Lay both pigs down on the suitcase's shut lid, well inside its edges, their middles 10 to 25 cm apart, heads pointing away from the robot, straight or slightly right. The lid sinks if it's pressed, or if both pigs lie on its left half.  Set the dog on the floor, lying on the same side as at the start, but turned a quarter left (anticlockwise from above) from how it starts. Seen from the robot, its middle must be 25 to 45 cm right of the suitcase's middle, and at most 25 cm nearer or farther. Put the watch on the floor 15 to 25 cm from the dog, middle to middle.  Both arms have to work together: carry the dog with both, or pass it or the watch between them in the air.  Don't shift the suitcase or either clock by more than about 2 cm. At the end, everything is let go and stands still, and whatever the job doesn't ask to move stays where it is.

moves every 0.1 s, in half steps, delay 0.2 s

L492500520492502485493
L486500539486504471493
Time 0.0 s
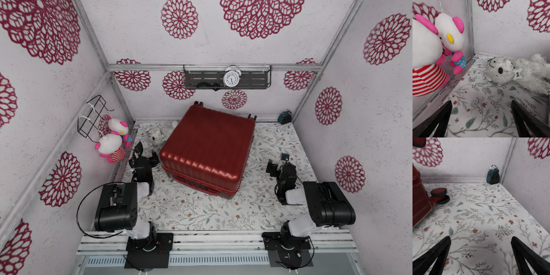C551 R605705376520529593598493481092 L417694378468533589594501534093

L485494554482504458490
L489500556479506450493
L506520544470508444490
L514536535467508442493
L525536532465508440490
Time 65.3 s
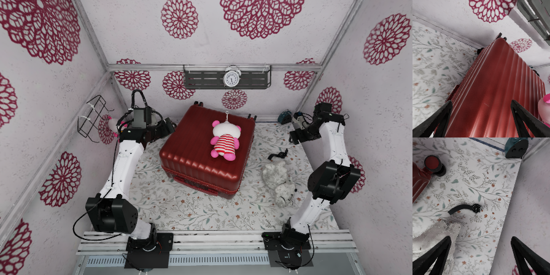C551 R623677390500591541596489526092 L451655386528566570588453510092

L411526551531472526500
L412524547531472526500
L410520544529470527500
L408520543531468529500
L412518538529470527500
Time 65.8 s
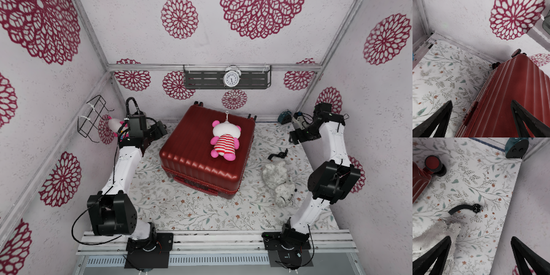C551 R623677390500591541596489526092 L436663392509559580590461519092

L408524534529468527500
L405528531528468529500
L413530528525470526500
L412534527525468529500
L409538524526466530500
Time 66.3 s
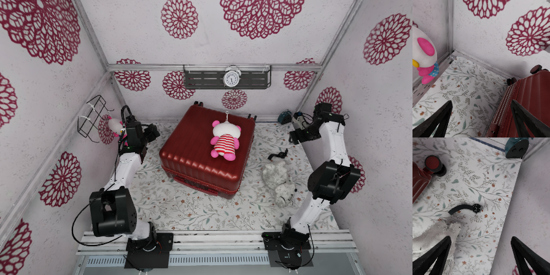C551 R623677390500591541596489526092 L421668396488547587591469529092

L423534518522470526500
L416532514524466528500
L413528511529464530500
L430522508525470526500
L429528505525468526500
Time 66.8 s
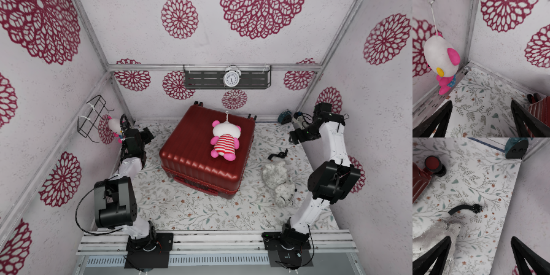C551 R623677390500591541596489526092 L409674398470535589589476539092

L429520505529464530500
L427528511534460531500
L434538509529460530500
L448526503526466525500
L460506501526472522500
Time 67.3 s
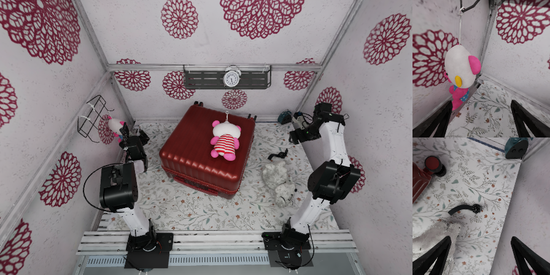C551 R623677390500591541596489526092 L398683402452518586584483551092

L472494504526476519500
L476498508523480516500
L485506508517482514500
L487512505513484512500
L492516503512484511500
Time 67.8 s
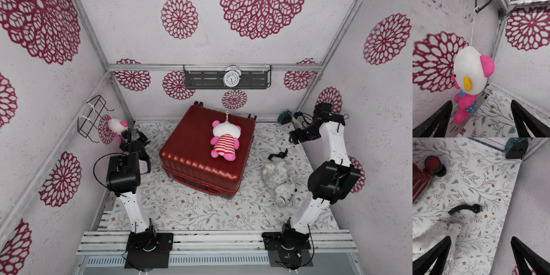C551 R623677390500591541596489526092 L392685405441502581579484559092

L493520504510486510500
L496526504509486508500
L500522503506490505500
L503520497502492504500
L504518496500494503500
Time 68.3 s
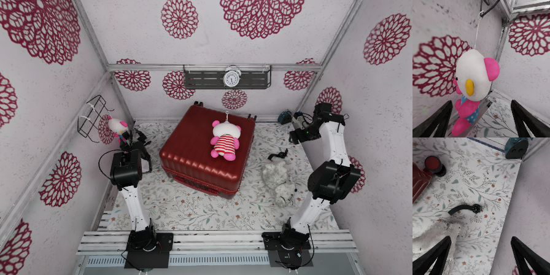C551 R623677390500591541596489526092 L390686407437495577577484562092

L504518496500494503500
L504520496
L506522497
L506524497
L503516497
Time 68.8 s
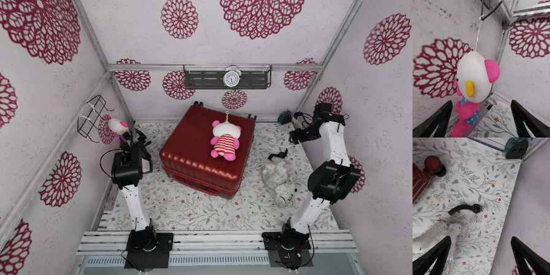C551 R623677390500591541596489526092 L391687406436493576576484563092

L500506497
hold
hold
L500504500
L500504500
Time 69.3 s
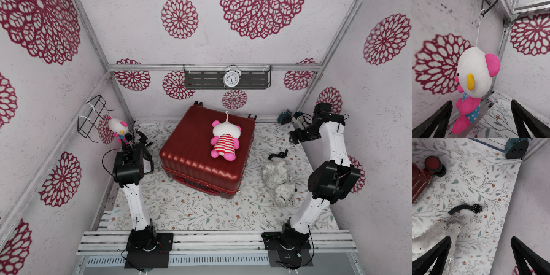C551 R623677390500591541596489526092 L391688406435493575575484564092

L500504500
L500504500
L500504500
L500504500
L500504500
L500504500
L488498516503486503500
L477492530507470510500
L467484541510460512500
L466478534510456512500
L462474517507458510500
L461474504506460505500
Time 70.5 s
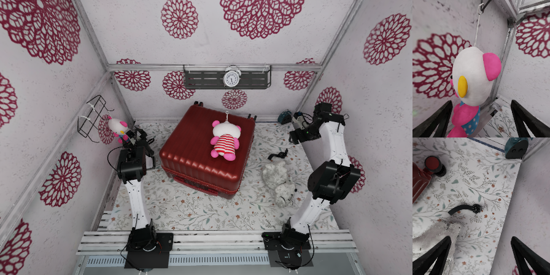C551 R623677390500591541596489526092 L387688413425487565566485573092

L462480500503464503500
L463486501500466503500
L462490503499466501500
L462494503497466500500
L473496499497476500460
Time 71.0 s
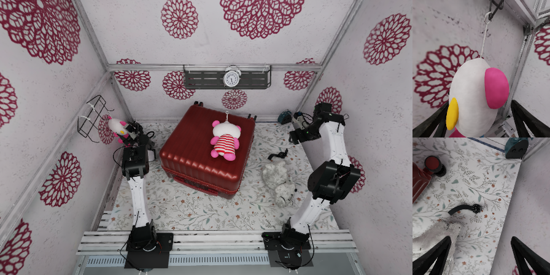C551 R623677390500591541596489526092 L380684415412482544547483587092

L484500499494486500460
L491502497494492500460
L493502499496496499460
L493502502497496500460
L493502502497498500460
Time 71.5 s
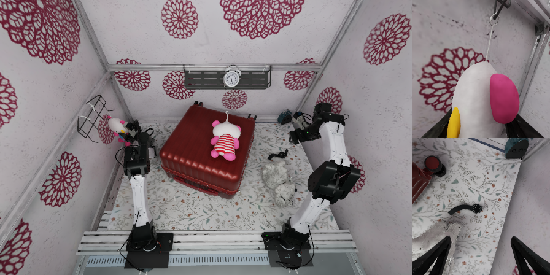C551 R623677390500591541596489526092 L378683415409482538541484590065

L510498501500506486490
L527496501502516472490
L540494499504524460490
L542488499506526453490
L545488498507526449490
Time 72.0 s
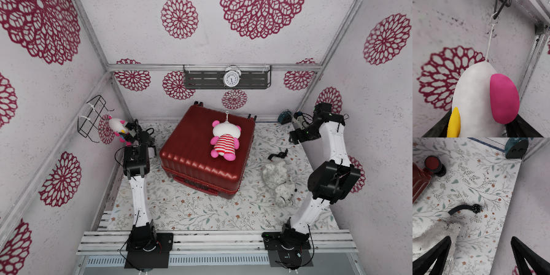C551 R623677390500591541596489526092 L381683415410489543544481588065

L548486498510528446490
L551482495512528446490
L552480494514528444490
L555478494514526444490
L555476491514524442490
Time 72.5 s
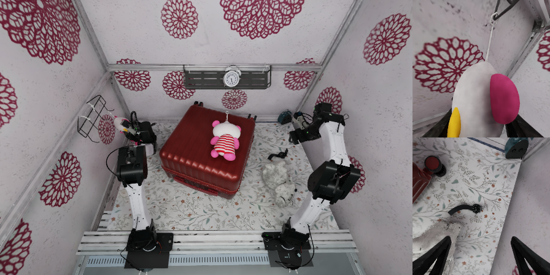C551 R623677390500591541596489526092 L390679415419515556548462579065

L555470491515522440490
L554466493518520440490
L548462498521516440490
L547458500523512440490
L543456507529506442490
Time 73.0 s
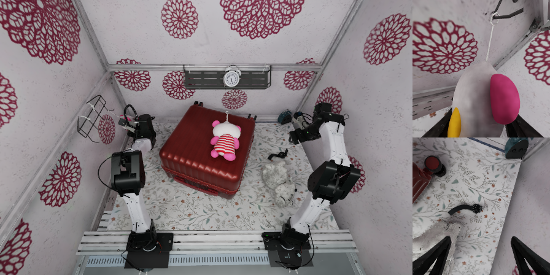C551 R623677390500591541596489526092 L398673415433532567541441570065

L540454510533502444490
L534454513539496449490
L530456517544492453490
L536460509536492465490
L540466501527494474490
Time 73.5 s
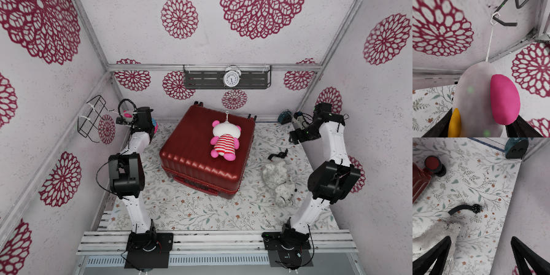C551 R623677390500591541596489526092 L403666419441535573522420556064

L542466496518496484490
L545462493514498488490
L548458493510500493490
L551454493508500494490
L551448493507502493490
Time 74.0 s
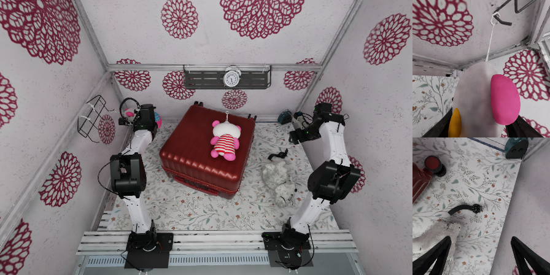C551 R623677390500591541596489526092 L408663419441534573515416551064

L549444494508502494490
L544442494508502494490
L539440493507502496490
L527444492510500495490
L514454491508498497490
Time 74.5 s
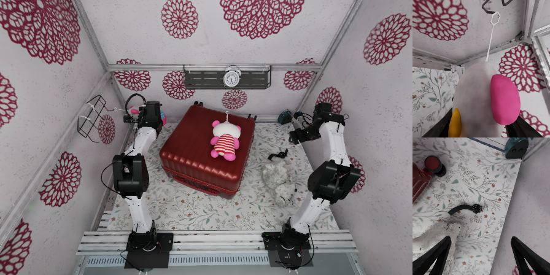C551 R623677390500591541596489526092 L416658420443535574515416551064

L502468489508496497490
L501468490510496498490
L500464492511496497490
L501464493513496498490
L501464493511496500490
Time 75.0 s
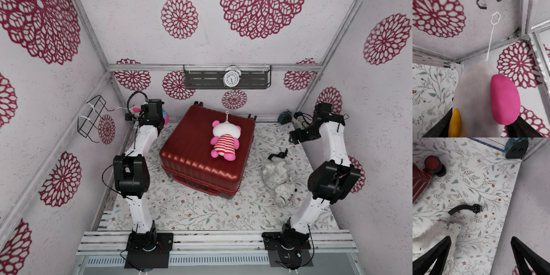C551 R623677390500591541596489526092 L417658420444536574514416552064

L501466493510498498490
L503466494508500500490
L501470496508500500490
L500478497506500500490
L500488500
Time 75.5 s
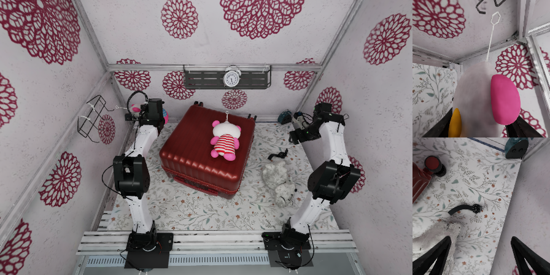C551 R623677390500591541596489526092 L417654419443534575513414549064

hold
L501506501
L501506501
L501506501
L501506501
L501506501
L501506501
L501506501
L500506500
L500506500
L510486501498516496490
L520466499497530492490
L530450498495544487490
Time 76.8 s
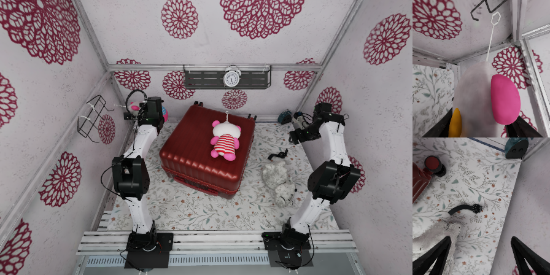C551 R623677390500591541596489526092 L418653419443533575513413548064

L537434493494552486490
L535432489494556486490
L539444487493558488490
L549464486488560489490
L558476485485560489490
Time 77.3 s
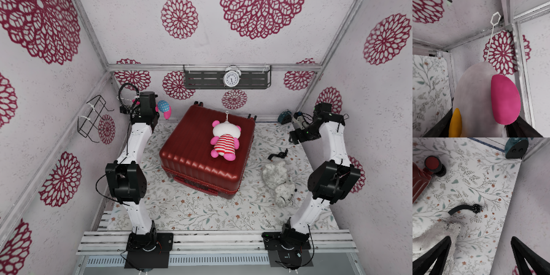C551 R623677390500591541596489526092 L424640418471537588518411543064

L560482482485562489490
L562480478488562489490
L561482472488562489490
L564480470491562489490
L568482468491562489490
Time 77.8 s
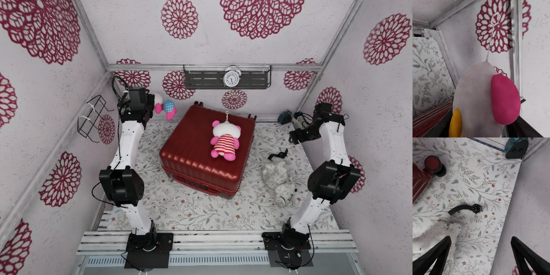C551 R623677390500591541596489526092 L433637417501543590524412542064

L571488465491562489490
L570494464491562489490
L570504464491562489490
L568514465488562489490
L570520467488562489490
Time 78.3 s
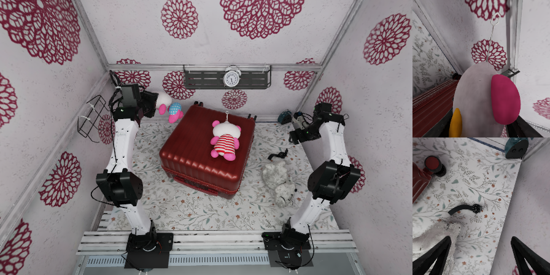C551 R623677390500591541596489526092 L444632411533544583531412535064

L571528468487562488490
L571540468485562486490
L570544467485562486490
L570542464487562485490
L571536459489564482490
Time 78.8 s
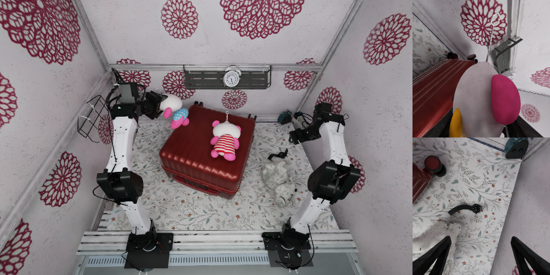C551 R623677390500591541596489526092 L456632405560545566537411527064

L575534455491564480490
L578534452492564479490
L580534452491564478490
L586534449492564476490
L585532448492562473490
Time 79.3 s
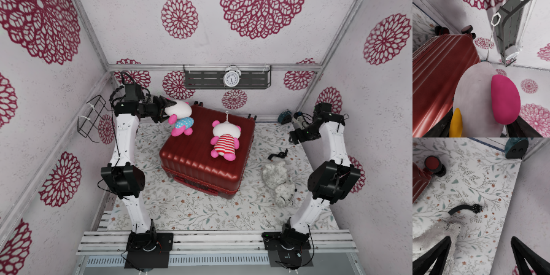C551 R623677390500591541596489526092 L467636399580542542538409518064

L562528454491546478490
L551524460491540478490
L544522465494536478490
L541526467492536479490
L539528473491532480490
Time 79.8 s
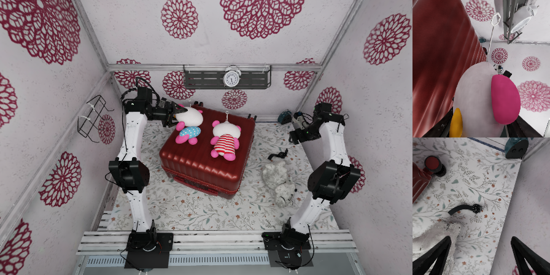C551 R623677390500591541596489526092 L478640392591536519535407509064

L528530479489526482490
L516528482491522483490
L511524485492518485490
L508524488491516486490
L508524488490514485490
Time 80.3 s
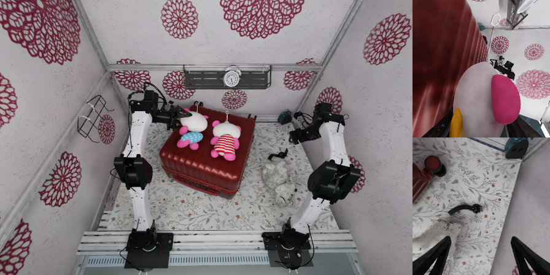C551 R623677390500591541596489526092 L483645390594534507533406504064

L510524490490514485490
L508520491488512486490
L508518491487510485490
L507512493487508485490
L507508493488506486490
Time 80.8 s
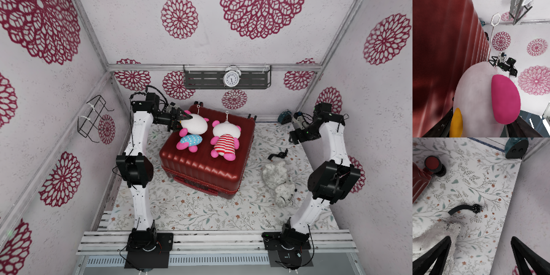C551 R623677390500591541596489526092 L483647390594534504533406503064

L507510493488506486490
L507510493488506486490
L507510493487506488490
L504508496490504490490
L503504497493502493490
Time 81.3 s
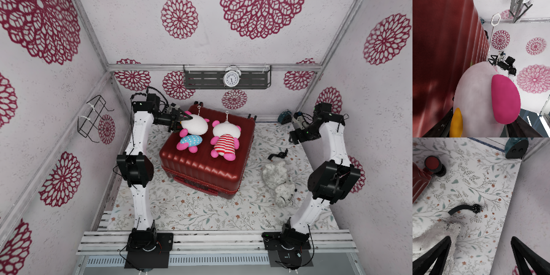C551 R623677390500591541596489526092 L483648389595531502530405504064

L501498499
L501494499
L500496500
L500496500
L500496500
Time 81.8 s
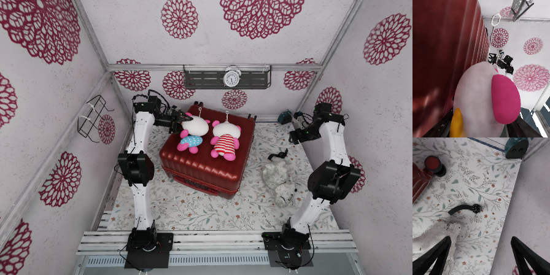C551 R623677390500591541596489526092 L484649389596527499527404508064

L500496500
L499494499
L499494499
L499494499
L499496499501500501522
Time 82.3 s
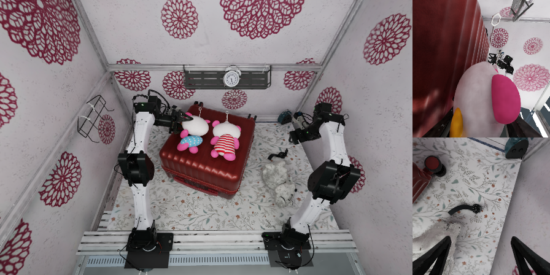C551 R623677390500591541596489526092 L484649389596527500527404507064

L499496499501500501522
L499496499501500501519
L499496499
hold
hold
